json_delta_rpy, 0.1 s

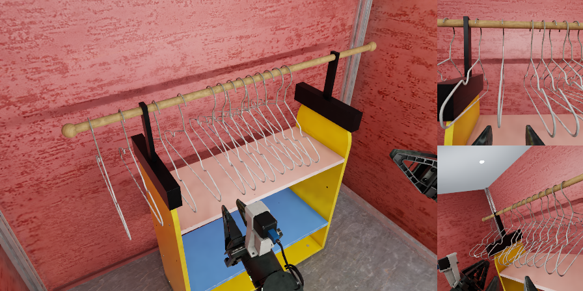R 273 -169 572, 69 61 39, 72 -62 -32, 22. L 373 136 503, 92 -2 39, -3 -100 2, 30. Camera -2 351 952, 73 -37 -57, -47 -88 -3

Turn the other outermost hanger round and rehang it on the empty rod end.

{"right": {"position": {"x": 5.8, "y": 4.8, "z": -7.1}, "rotation": {"roll": -1.6, "pitch": -1.6, "yaw": -6.2}}, "left": {"position": {"x": -10.6, "y": -5.5, "z": 2.8}, "rotation": {"roll": -1.3, "pitch": 3.1, "yaw": -5.7}, "grip": 0.37}}
